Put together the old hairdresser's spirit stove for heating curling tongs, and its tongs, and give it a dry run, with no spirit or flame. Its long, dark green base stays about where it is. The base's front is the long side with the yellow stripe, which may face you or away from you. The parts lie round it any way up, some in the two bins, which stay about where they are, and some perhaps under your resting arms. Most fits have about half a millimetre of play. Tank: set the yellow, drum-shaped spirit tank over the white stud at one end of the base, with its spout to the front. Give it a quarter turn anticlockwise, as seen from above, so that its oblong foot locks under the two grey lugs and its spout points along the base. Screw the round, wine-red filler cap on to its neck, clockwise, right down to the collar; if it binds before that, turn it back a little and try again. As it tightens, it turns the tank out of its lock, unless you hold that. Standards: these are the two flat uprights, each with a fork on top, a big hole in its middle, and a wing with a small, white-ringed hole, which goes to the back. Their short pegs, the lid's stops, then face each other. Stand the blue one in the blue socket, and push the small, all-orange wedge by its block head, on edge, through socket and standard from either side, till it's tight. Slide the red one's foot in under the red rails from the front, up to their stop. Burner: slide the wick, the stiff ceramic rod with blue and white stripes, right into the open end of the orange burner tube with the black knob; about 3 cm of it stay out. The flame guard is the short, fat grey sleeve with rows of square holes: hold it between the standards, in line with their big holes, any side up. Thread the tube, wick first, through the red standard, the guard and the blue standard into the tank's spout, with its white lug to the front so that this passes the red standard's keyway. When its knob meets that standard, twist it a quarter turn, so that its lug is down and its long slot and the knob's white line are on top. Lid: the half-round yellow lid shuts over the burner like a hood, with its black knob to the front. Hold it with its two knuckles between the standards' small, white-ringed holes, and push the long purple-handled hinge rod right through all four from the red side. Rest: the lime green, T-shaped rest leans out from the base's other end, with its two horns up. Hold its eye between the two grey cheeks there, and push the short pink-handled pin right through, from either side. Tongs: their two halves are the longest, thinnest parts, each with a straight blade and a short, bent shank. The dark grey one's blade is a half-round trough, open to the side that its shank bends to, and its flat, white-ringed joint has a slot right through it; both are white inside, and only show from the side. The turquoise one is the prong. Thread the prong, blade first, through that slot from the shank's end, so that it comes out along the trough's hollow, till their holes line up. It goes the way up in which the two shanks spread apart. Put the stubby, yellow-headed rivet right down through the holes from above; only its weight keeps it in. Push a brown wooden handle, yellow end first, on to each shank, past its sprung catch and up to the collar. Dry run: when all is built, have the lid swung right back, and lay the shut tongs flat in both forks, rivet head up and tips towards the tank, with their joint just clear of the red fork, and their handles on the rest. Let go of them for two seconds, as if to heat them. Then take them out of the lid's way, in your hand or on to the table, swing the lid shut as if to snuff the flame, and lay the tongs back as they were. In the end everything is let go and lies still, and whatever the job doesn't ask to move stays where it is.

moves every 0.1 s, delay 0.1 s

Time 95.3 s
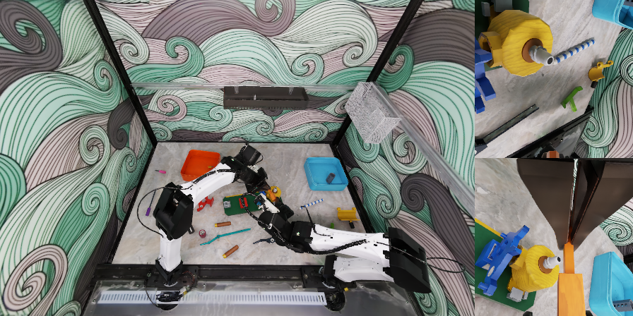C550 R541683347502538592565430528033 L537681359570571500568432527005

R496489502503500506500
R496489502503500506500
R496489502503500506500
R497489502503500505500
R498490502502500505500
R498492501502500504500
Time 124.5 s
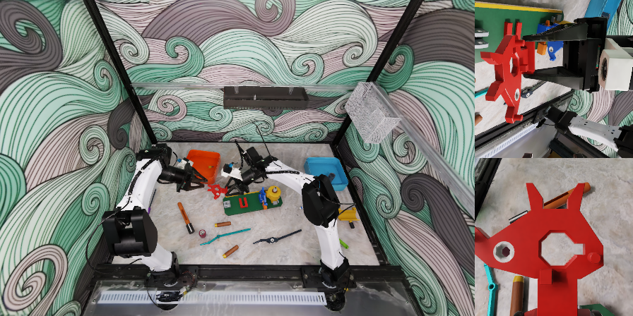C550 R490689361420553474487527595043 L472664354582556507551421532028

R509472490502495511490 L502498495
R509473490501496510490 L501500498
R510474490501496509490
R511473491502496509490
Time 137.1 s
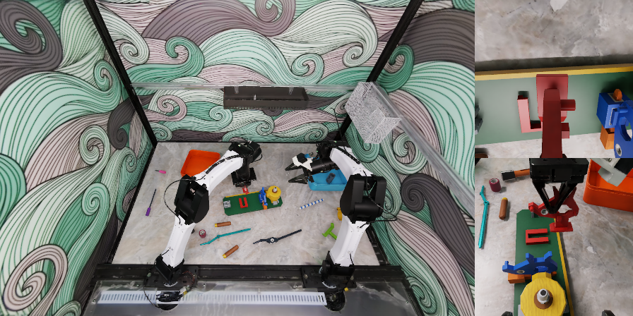C550 R557675372411545496493495600058 L512695370511599502598489518008

R500498498 L490520499499499510493
R499497499 L491520499499499509493
R499497500 L490518499499499509493
R499497500 L490518498499499509493
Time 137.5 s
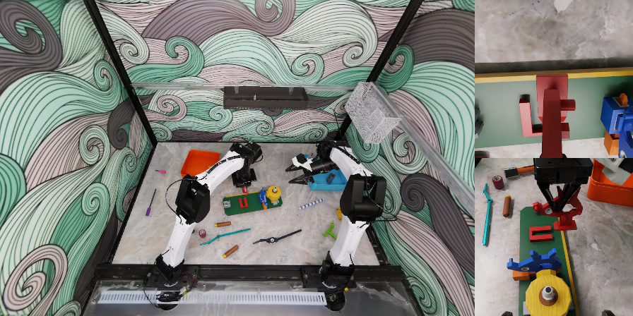C550 R557675372412547495493496600058 L511697370509600502598491519008

R500497500 L490517498499499509493
R500497500 L490517498499499509493
R500498500 L490516498499499509493
L490516498499499508493
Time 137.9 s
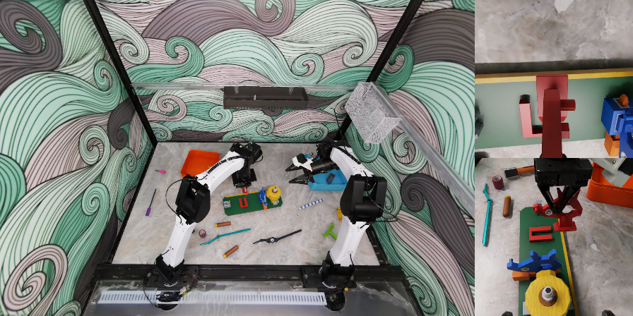C550 R557675371412547495492496600058 L511697370508600502598492519008

L491515498499499507493
L493510499499500505493
L496504501
hold
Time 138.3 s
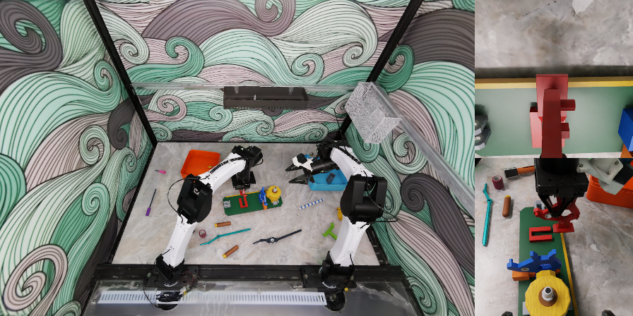C550 R557675371412547495492495600058 L509701369502600501598498519008

L500498500
L500498499
L500498499
L500498499
L500498499
L500498499
L500498499
L500498499
L500498499
L500498500
L500498500
L501498500
L501498500
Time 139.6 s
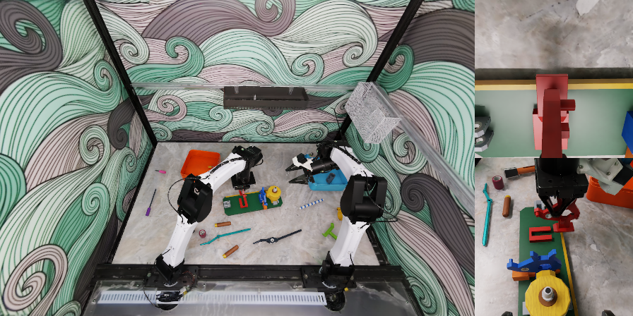C550 R557675371412547495492495600058 L509702369501600501598499519008

L501498500
L501498501
L501501501
L500504501
L500504501
L500507501500500500493
L499510500
L499510500
L499511500499500501493
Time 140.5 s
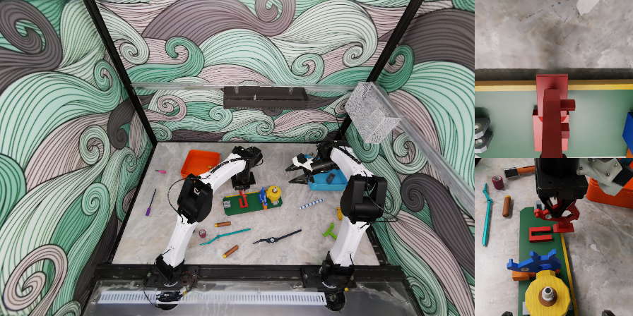C550 R557675371412547495492495600058 L509703369501600501598499519008

L500510501
L500509502
L500509502
L499509501
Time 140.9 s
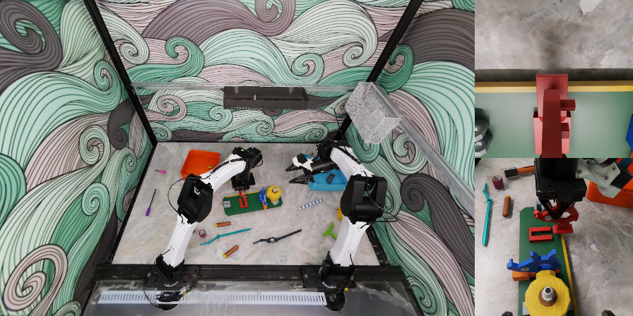C550 R557675371412547495492495600058 L509703369501600501598499519008

L499509500
L499509500
L499508500
L500505501
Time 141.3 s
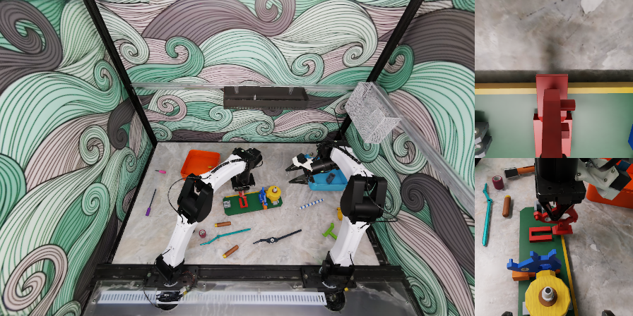C550 R557675371412547495492495600058 L509705369500600501598500519008

L500504501
L500503500
L500503500
L500502499
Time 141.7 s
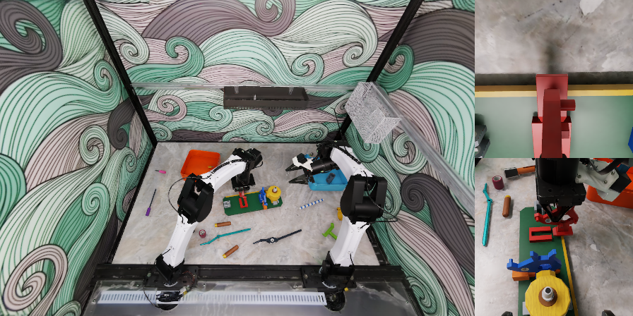C550 R557675371412547495492495600058 L509705369500600501598499519008

hold
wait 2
L500501500500500500505
L500502500
L500504500
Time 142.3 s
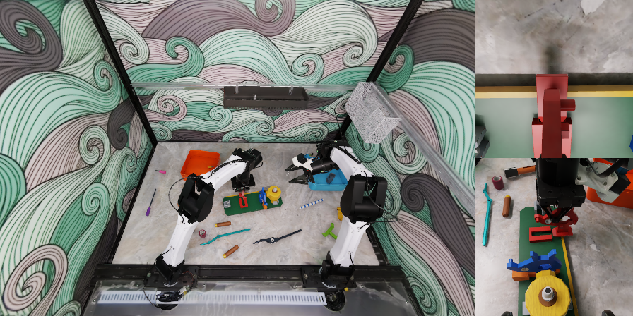C550 R557675371412547495492495600058 L509706369500600500598500519008

L500504500
L500504500
L501504501
L501504501
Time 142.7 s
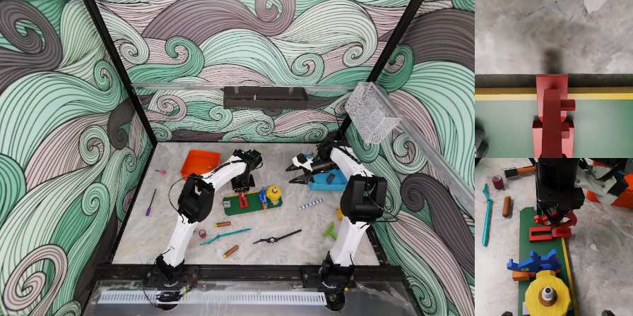C550 R557675371412547495492495600058 L509707369500600500598500519008

L501504501
L500503500
L500500500
hold
L500499500
L500498500
hold
L501496500
L502494499501499499500
L502494498
L502494497
L503494495
L503494493
L503494490
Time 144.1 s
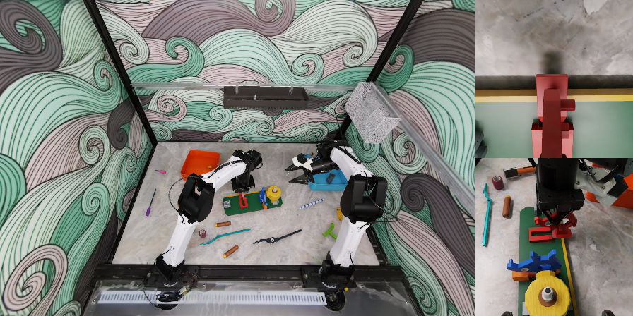C550 R557675371412547495492495600058 L509708369500600501598500519008

L504494488
L504494485
L504494484
L503494486
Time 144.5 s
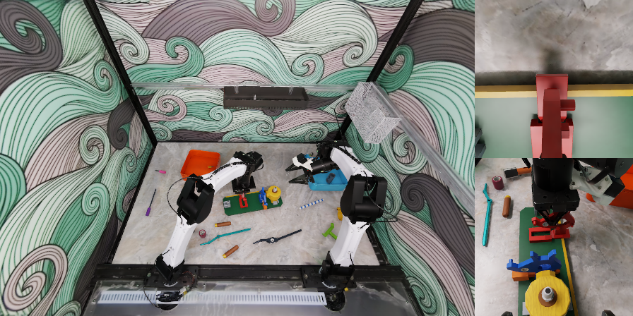C550 R557675371412547495492495600058 L509708368500600502598500519008

L503494487
L503494486
L504494486
L504494484
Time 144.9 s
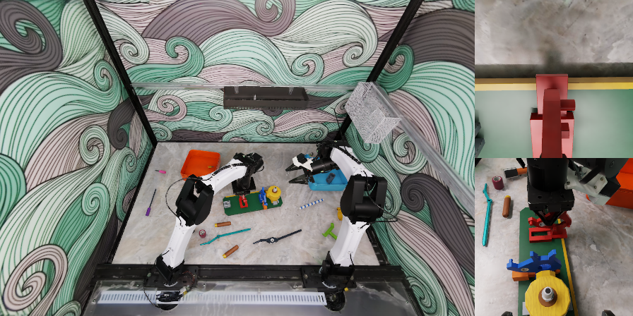C550 R557675371412547495492495600058 L509708366500600503598500519008

L504494484
L504494484
L504494484
L504494484
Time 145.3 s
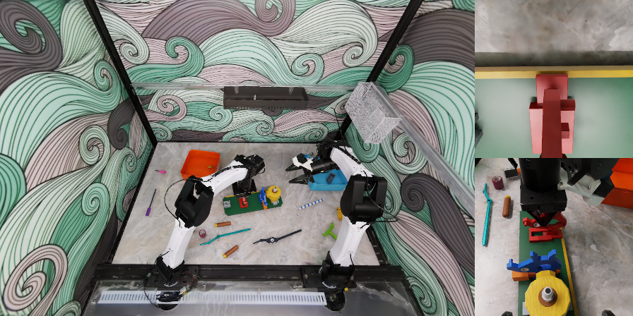C550 R557675371412547495492495600058 L510708363499600503598500519008

L503494485
L504494484
L500500500500500500500
L500500500
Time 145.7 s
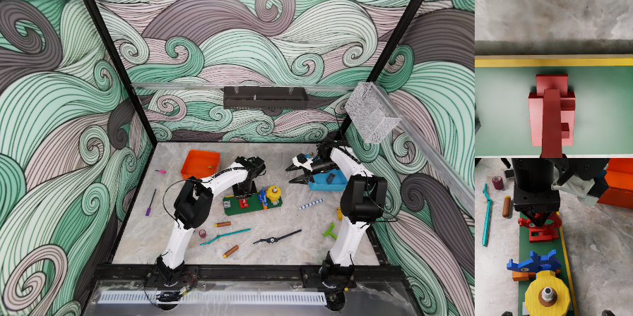C550 R557675371412547495492495600058 L510708361500600502598500519008

hold
hold
L501500500500500500514
L501500500500500500514
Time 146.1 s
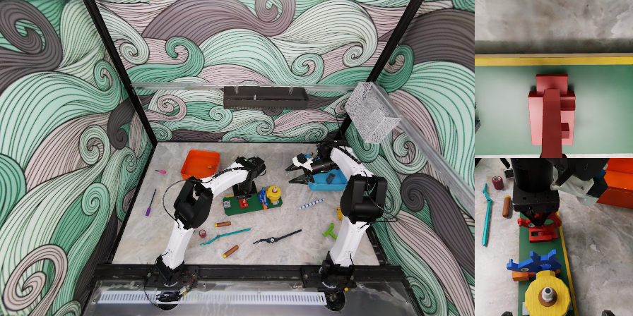C550 R557675371412547495492495600058 L510708361500600502598500519010

L500500500500500500510
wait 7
L500496500
L500492500
L499478500
L498466500
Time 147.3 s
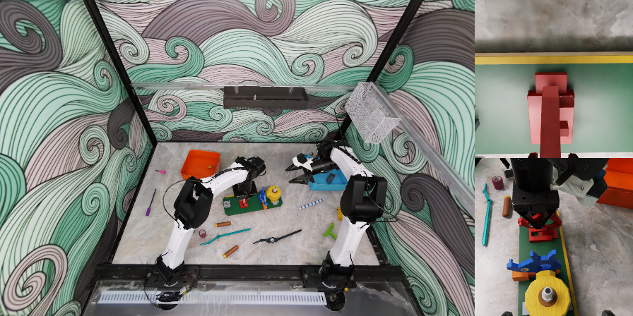C550 R557675371412547495492495600058 L511707361500600502598500519021

L489457497499499496500
L477455492497499494500
L463460489494499488500
L455461490494499482500
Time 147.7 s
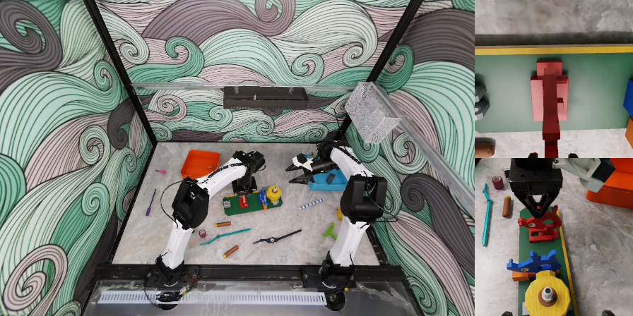C550 R557675371412547495492495600058 L509699361504600500598496519021

L458470494493499477500
L460477498493499476500
L480486505494501473500
L493494508494503471500
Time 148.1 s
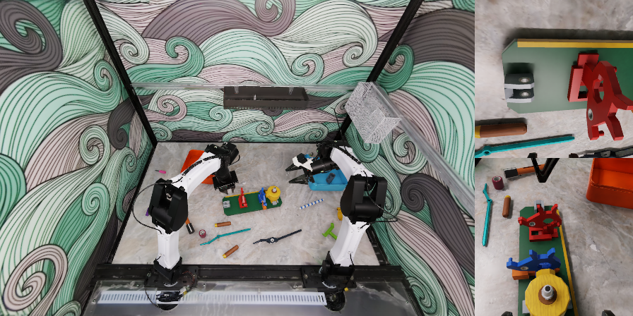C550 R557675371412547495492495600058 L493692361522597492594480527022

L503497514495503469495
L507501518495503468495
L514510523494502469490
L521517526493502469491
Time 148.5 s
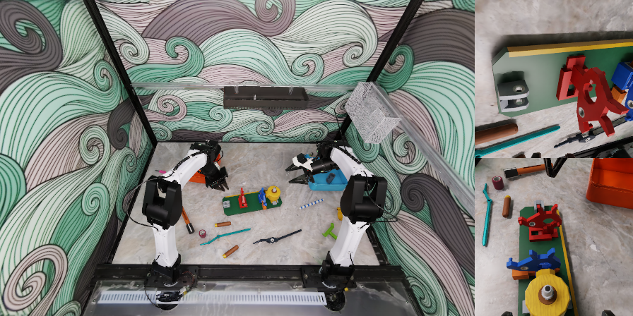C550 R557675371412547495492495600058 L490694366547587486586459530016

L529517527495501471493
L532511528498501474495
L530501525501500478495
L527497520503500483500
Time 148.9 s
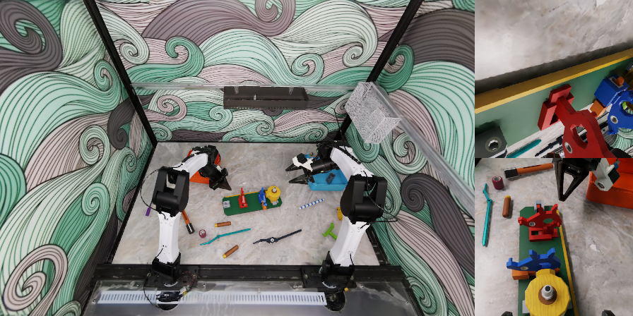C550 R557675371412547495492495600058 L496705373564574478576445535000

L524496513503500486500
L523498509502500489500
L519497506501500491505
L518498503500500493500
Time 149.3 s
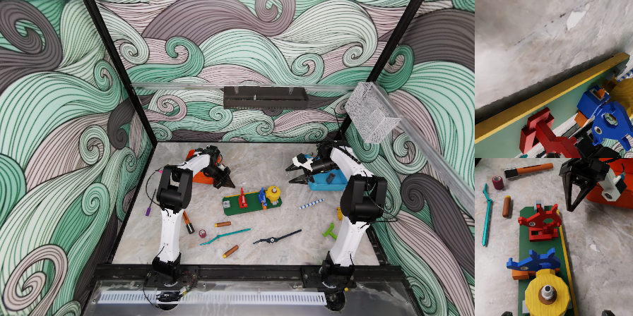C550 R557675371412547495492495600058 L501707377570568480570437534000

L516497501500500494500
L515497500500499495500
L514499498499500495500
L512499497498500496500
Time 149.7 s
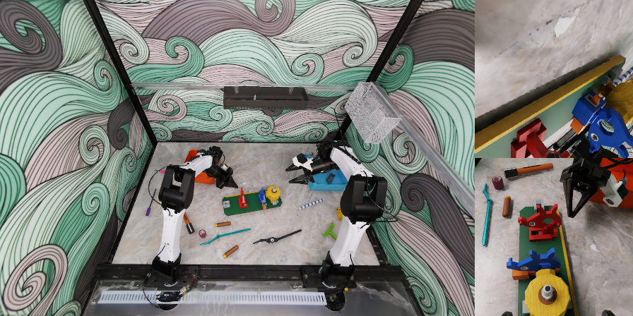C550 R557675371412547495492495600058 L504708377572567481569436533000

L512499497498500496500
L512500497498499496500
L510499497499499496500
L508498497498500496500
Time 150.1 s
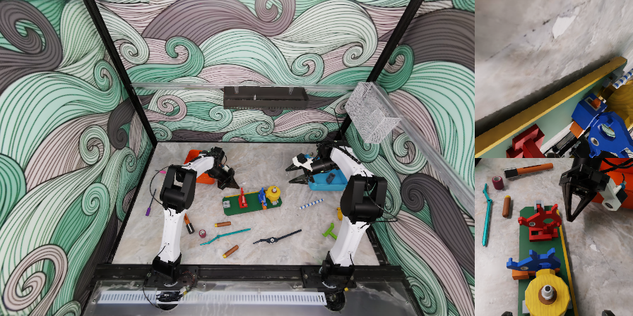C550 R557675371412547495492495600058 L505710377572567480569436534000

L507495498499500496500
L507494499499500496500
L506494499499500496500
L506494499499500496500
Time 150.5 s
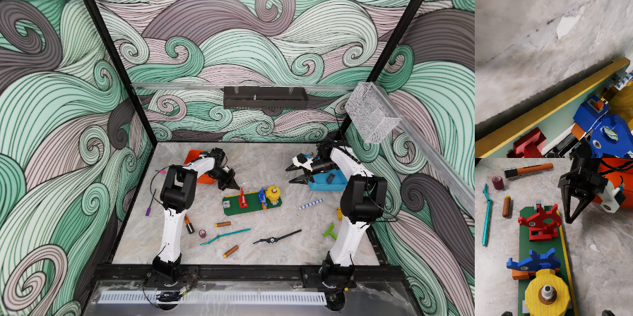C550 R557675371412546495492495600058 L506710377572567480569436534000

L506494499499500496500
L504495499
L503497500
L501498500
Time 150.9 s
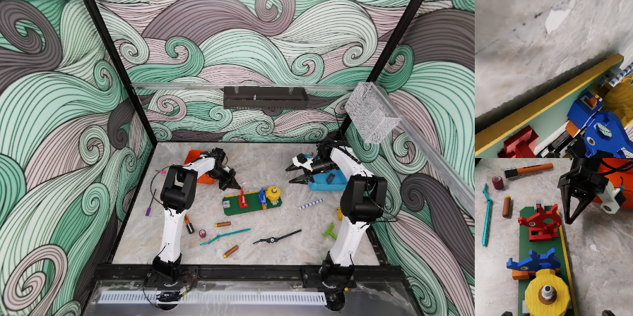C550 R557675371412546495492495600058 L507709376574564479567434535000

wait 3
L498498501502500502500
L497497502503500503500
L497497501504500503500
L497497500504500504500
L497497497505499504500
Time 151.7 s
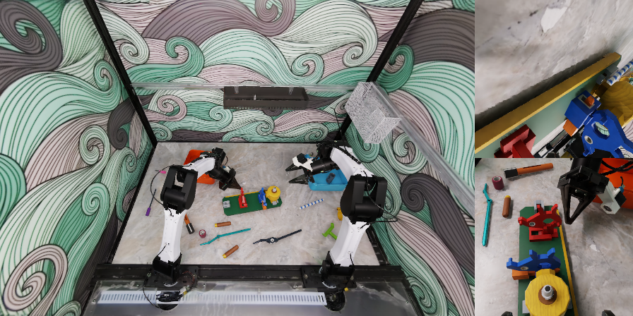C550 R557675371412546496492495600058 L508709376574564479567434535000

L496496495505499504500
L496494494505499504500
L498490496506499503500
L498490498506500503500
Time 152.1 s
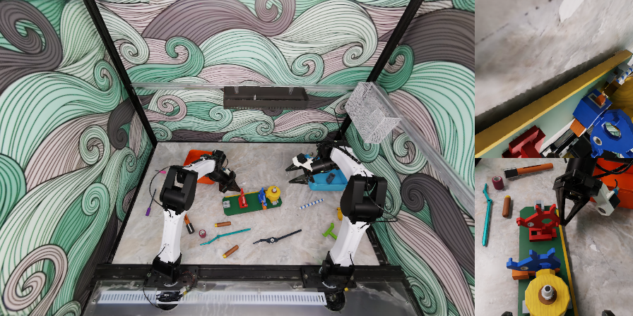C550 R557675371412546496492495600058 L507711373573565479567435535000

L498491497506500503500
L499492496505500502500
L498492495505499502500
L498492497505499502500
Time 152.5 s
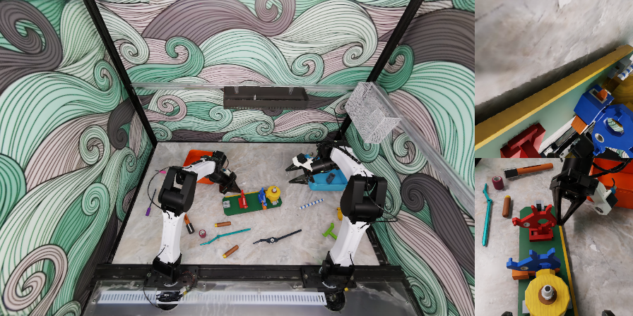C550 R557675371412546496492495600058 L508711371573565480568435534000

L498491499505499502500
L498491500505499502500
L499493499503500501500
L500495498501500500500
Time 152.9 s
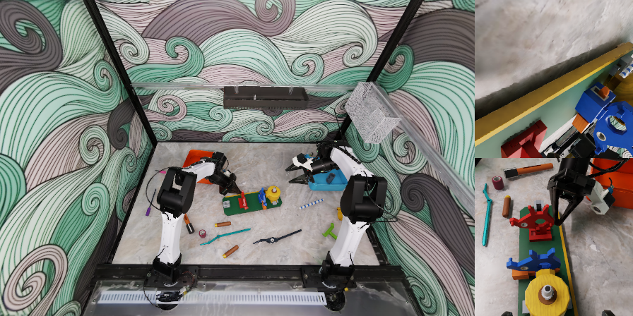C550 R557675371412546496492495600058 L508710370573565481567434534000

L500494498
L500494498
L500494498
L500494498
L500494498
L500494498
L500495498
L500495498
L500496499
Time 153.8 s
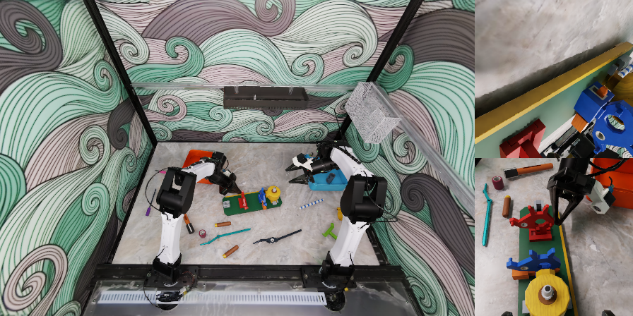C550 R557675371412546496492495600058 L508710371574565481567434534000

L501498498
hold
L500501498
L500501498
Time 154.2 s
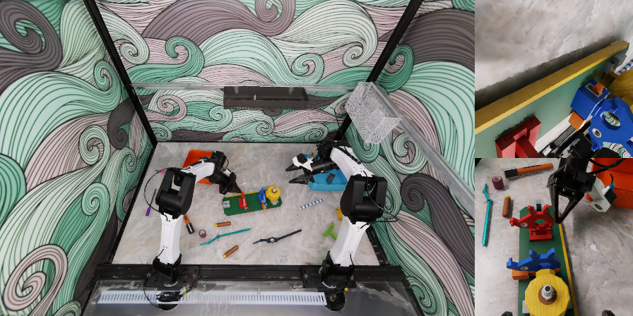C550 R557675371412546496492495600058 L508709371574565482567433533000

L500501498
hold
hold
hold
L500500500
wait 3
R505502502499503499495 L498499502
R509503503498506498495 L496498504500500500500
R521507506496512496500 L491493507
R531511507494518494500 L485489510
R540513509494522492500 L479484512
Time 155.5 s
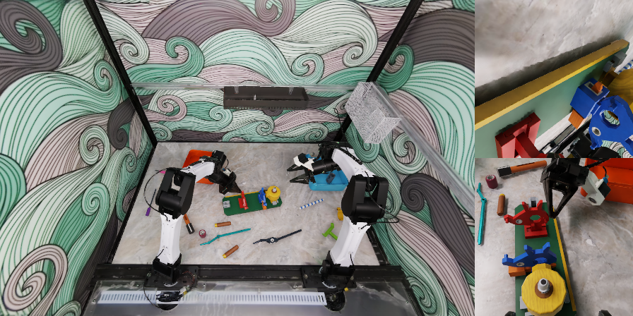C550 R560676373412547500499497600054 L508708370573566481568434533000

R543515511493524490500 L474482513
R544517513493524488500 L475485514
R545519514492525488500 L479488513502499498500
R545520514491526488500 L487493510502499498500
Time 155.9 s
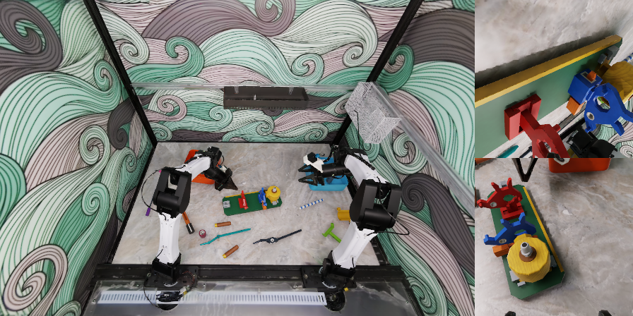C550 R573679376417552517522503597054 L502703372572566480568436534000

R547520514491526488500 L492496509503500498500
R547519514492527487500 L494497511504499498500
R548519514492527487500 L494497512504499497500
R549519514492527487500 L494497513504499497500
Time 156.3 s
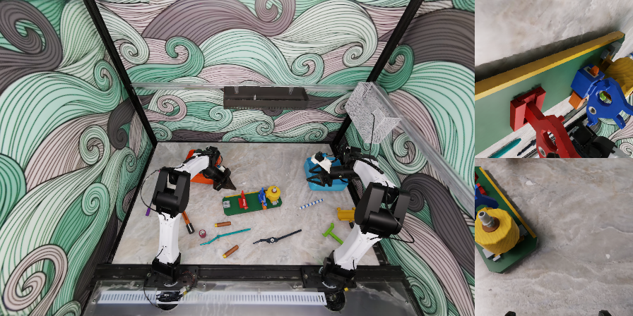C550 R586684379428561532546509588054 L501702371572566478569436535000

R550518515492528487500 L494497513504499497500
R551518515492528487500 L495498512504499498500
R551518514492528487500 L497501508
R553517514493529487500 L500502504
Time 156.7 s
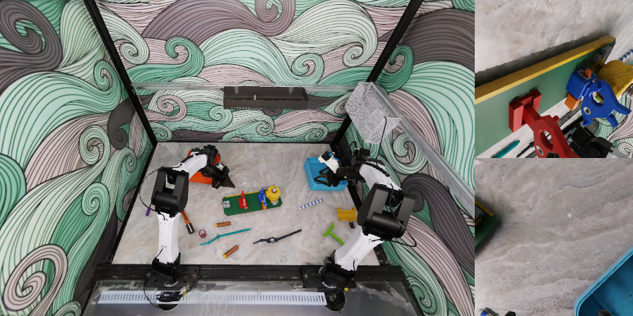C550 R598689383443570542567511573054 L499701374573565481567434534000

R554518514493529487500 L501503503
R553518513493529487500 L501503502
R550518513493527488500 L501504501
R542517511494522489500 L500504500
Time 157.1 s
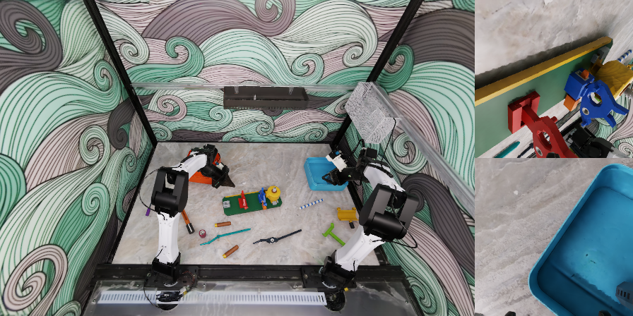C550 R611693386461578548584509554054 L500700374574565482567433533000

R538516511495519491500 L500504500
R535514511496517491500 L500503499
R533511511497515492500 L500503499
R531507512498514492500
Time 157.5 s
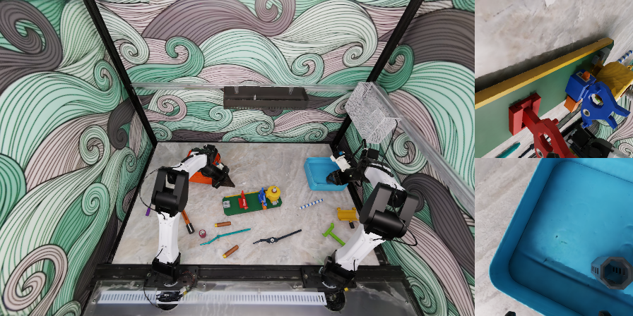C550 R619697387472583548592508539054 L500701374574565482567433533000

R528505511499512492500
R525504510500510492500
R523505510500509493500
R524505510500509493500
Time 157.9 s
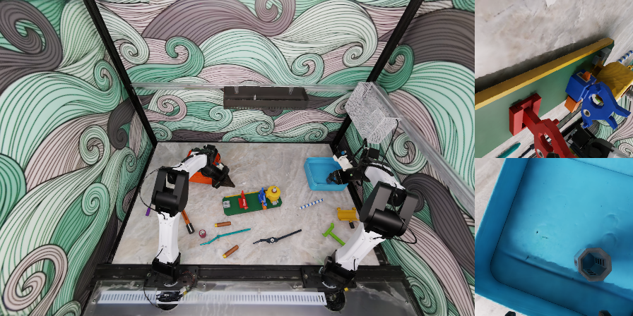C550 R622698388478585548595506532054 L500701374574565482567433533000

R524505511500509493500
R523504510501509493500
R520502509501507494500
R518501509502506494500
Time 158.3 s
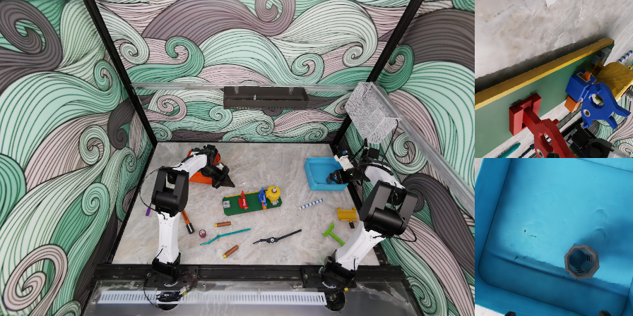C550 R625699388482586547596505527054 L500701374574565482567433533000

R516501508501505494500
R515501508502504494500
R515501508502504495500
R514501508502503495500
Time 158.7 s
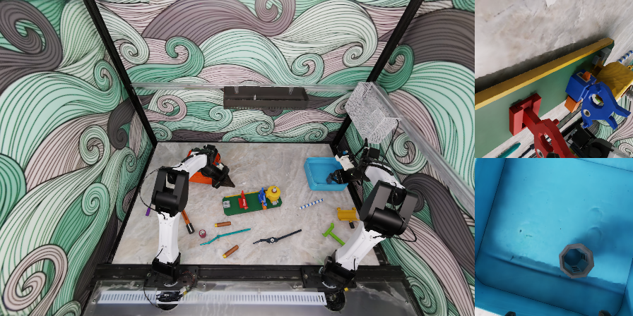C550 R626699389484586547597504526054 L500701374574565482567433533000

R512501507501503496500
R509500505501502497500
R505499503
R502499501
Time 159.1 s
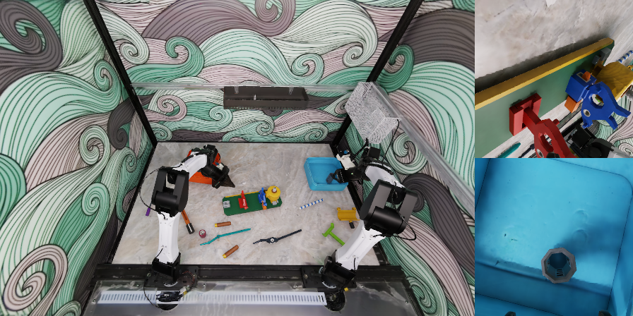C550 R629700390488587549597500524054 L500701374574565482567433533000

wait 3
R496501499499498500500
R494502498499497500500
R492503500495495499500
R492504501492493498500
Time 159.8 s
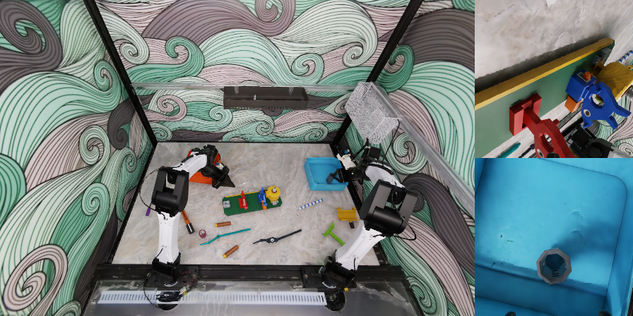C550 R629700391489587549597500523054 L500701374574565482567433533000

R492506504486491496500
R489510504480488495500
R487515501478488495500
R487519495477489495500
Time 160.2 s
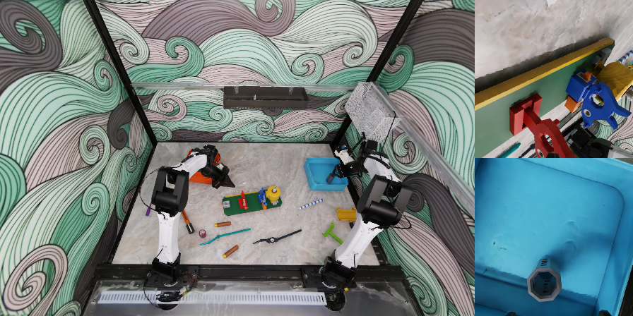C550 R630699396490591541596498529054 L500701374574565482567433533000

R489527489482493497500
R500500500500500500500
R500500500
R498497506504499500500
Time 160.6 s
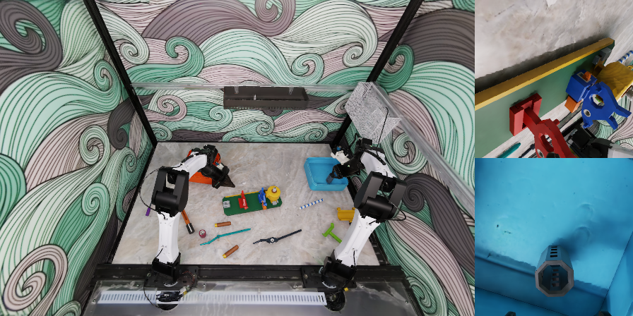C550 R629702394490595528595501531054 L500701374574565482567433533000

R496498505504499500500
R496498504504499500500
R496498503504499500500
R496498502503499500500
R495497501
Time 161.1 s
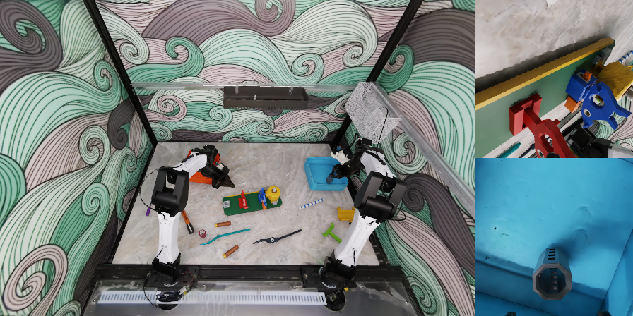C550 R629703394490595529595500531054 L500701374574565482567433533000

R495496500
R495496500
R496496500
R496496499
